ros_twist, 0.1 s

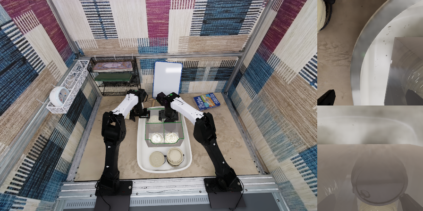R 398 -21 88, 9 1 -100, -2 -100 -1, 80. L 404 168 94, -5 -4 -100, 0 -100 4, 92. Camera -138 43 891, 64 0 -77, -3 -100 -2

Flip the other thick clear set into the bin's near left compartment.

right_twist: {linear: {x: 0.006, y: 0.016, z: 0.003}, angular: {x: 0.02, y: -0.02, z: 0.00}}
right_gripper: {position: 0.080}
left_twist: {linear: {x: -0.001, y: -0.002, z: -0.011}, angular: {x: 0.00, y: 0.03, z: -0.01}}
left_gripper: {position: 0.092}
